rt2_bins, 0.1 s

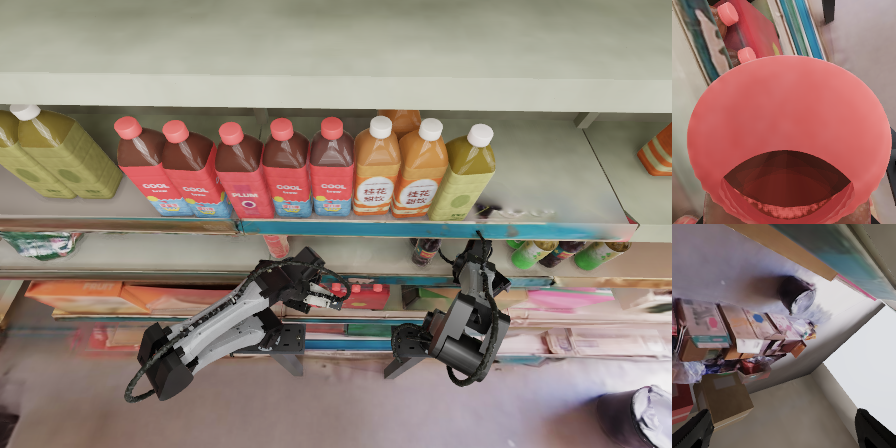R 106 -408 386, -16 -65 -74, 53 -69 49, 92. L 107 105 418, 20 -27 -94, -90 33 -29, 63. Camera -185 31 1297, 51 1 -86, 2 -100 0

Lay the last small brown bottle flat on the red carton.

0 128 128 128 128 128 128 0 121 123 120 138 133 118 193
